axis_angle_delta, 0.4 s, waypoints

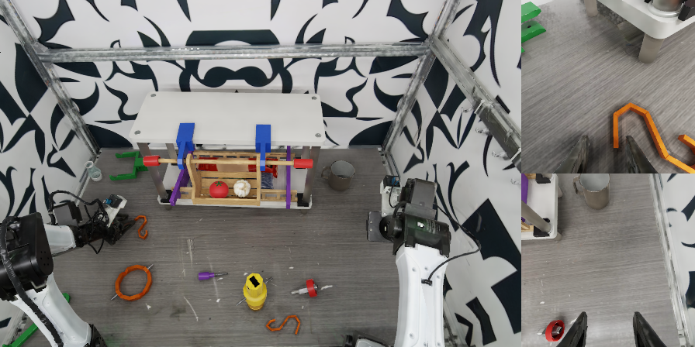R 270 -371 226, 57 -6 -82, -10 -100 0, 43. L 414 350 20, 67 -47 -57, -61 -79 -5, 35. Camera -110 -83 889, 63 0 -77, -1 -100 -1

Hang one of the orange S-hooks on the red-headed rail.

right position: 0.0 0.0 -0.2; rotation: 0.53 0.24 0.81 0.8; gripper: 4.4
left position: 0.4 -0.8 -0.4; rotation: -0.96 0.14 -0.23 1.1; gripper: 3.3
